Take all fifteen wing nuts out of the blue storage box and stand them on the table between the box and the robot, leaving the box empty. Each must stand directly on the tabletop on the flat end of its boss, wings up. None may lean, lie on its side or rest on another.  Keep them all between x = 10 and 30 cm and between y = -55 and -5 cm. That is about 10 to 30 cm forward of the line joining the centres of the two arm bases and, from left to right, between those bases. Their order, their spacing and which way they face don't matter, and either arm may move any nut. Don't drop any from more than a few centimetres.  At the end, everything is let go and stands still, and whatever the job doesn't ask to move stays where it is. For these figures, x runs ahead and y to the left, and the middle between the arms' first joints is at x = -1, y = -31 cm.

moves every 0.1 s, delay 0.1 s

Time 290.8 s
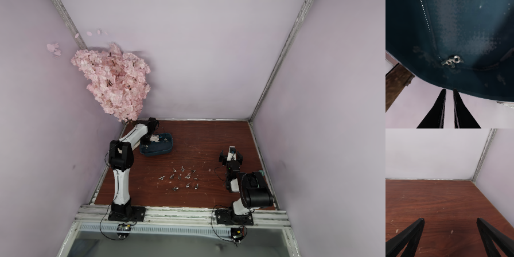C551 R563705366516522596599493485093 L406714390451586512517523404015

L499488508505501501500
L499487509505501501500
L499487509506501501500
L499488509505500501500
L499488508505500501500
L499487508505500501500
L499487509506500501500
L499487509506501501500
L499487509506501501500
L499487509505501501500
L499487508505500501500
L499486508505500501500
L499486509506500501500
L499486509506500501500
L499486509506501501500
L499486509506501501500
L499486509506500501500
L498493508505500501500
L497500507504500501500
L496507507503500502500
L495510507503500502500
L495510508503500502500
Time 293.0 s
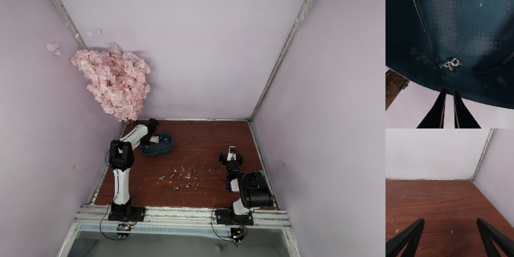C551 R563705366516522596599493485093 L405718389451586510518521404015

L496508508504500501500
L496505510504500501500
L497503510504501501500
L498499510504501501500
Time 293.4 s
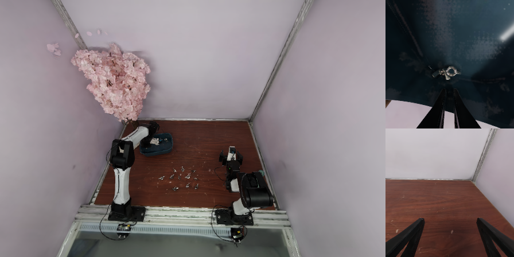C551 R563705366516522596599493485093 L404724389450586509518520404015

L498498509504501501500
L498498509505501501500
L498498508504501501500
L498499508504501501500
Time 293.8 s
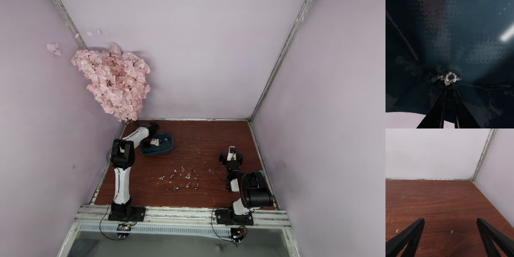C551 R563705366516522596599493485093 L404726389450586508518520404015

L499498510505500501500
L499496509505500501500
L499494509505500501500
L500492509504501501500
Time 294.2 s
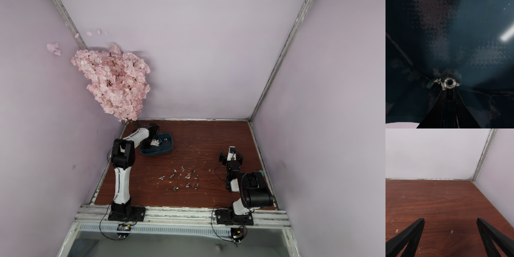C551 R563705366516522596599493485093 L404728389450586508518520404015

L500492509504501501500
L500492509504501501500
L500492509504500501500
L500491509505500501500
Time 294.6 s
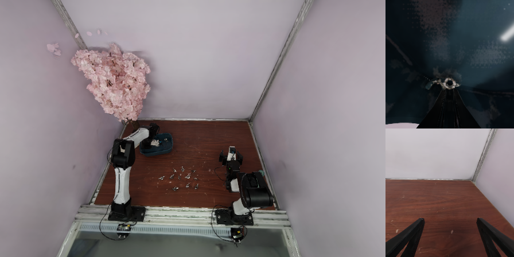C551 R563705366516522596599493485093 L403728389450586508518520404015

L500491509505501501500
L500490509505501501500
L500490508505501501500
L500489508505501501500
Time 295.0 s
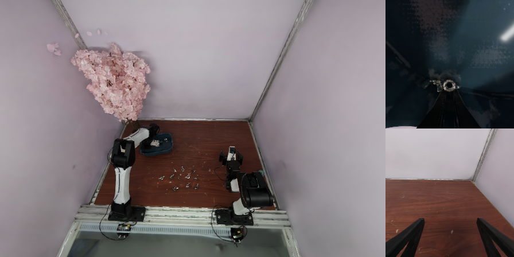C551 R563705366516522596599493485093 L403729389450586508518520404015

L500488509505500501500
L500487509505500501500
L500487509505501501500
L500487509504501501500
L500487509504501501500
L500487509505501501500
L500487509505500501500
L500487509505500501500
L500487509505501501500
L500487509504501501500
L500487509504501501500
L500487509505500501500
L500487509505500501500
L500487509505501501500
L500483512506501501500
L501479515507501501500
L501479514507501501500
L500479514507501501500
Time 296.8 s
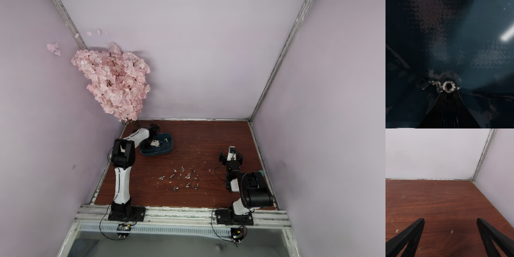C551 R563705366516522596599493485093 L403729389450586509518520404015

L500483511506501501500
L500486509505501501500
L500489507504500501500
L500489507504500501500
L500489507504500501500
L500489507504501501500
L500489507504501501500
L500489507504501501500
L500489507504501501500
L500489507504500501500
L500490507504500500500
L500490507504500500500
